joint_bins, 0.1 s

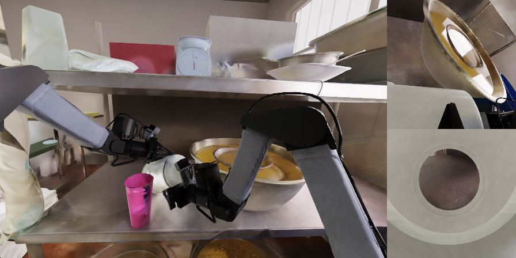R joints 45 116 41 60 5 1, 351 30 64, 73 62 -28, 65 -76 0, 92. L joints -17 98 57 19 48 -28, 397 62 184, 37 -89 -27, -58 -45 68, 0. Camera -140 -6 391, 98 -5 -19, -5 -100 3

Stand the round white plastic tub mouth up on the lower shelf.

128 128 128 130 128 128 255 128 127 128 129 128 128 0
